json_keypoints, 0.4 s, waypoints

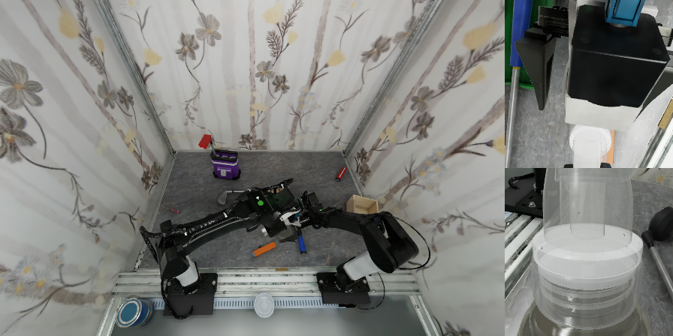R 183 -48 112, -24 92 -30, 95 28 10, 91. L 167 -27 218, 18 -31 -93, -92 -40 -4, 14. Camera -112 73 897, 63 -2 -78, -1 -100 1
{"right": {"points": [212.0, -159.3, 147.7, 130.0, -64.1, 106.2, 236.4, -32.9, 117.3]}, "left": {"points": [146.0, 10.9, 329.7, 151.6, -33.3, 216.9, 183.0, -19.7, 218.3]}}

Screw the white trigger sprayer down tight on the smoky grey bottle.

{"right": {"points": [220.0, -171.7, 133.9, 139.0, -75.9, 88.2, 251.4, -46.1, 101.2]}, "left": {"points": [147.8, 12.3, 329.3, 161.1, -27.3, 216.4, 178.9, -18.4, 217.1]}}
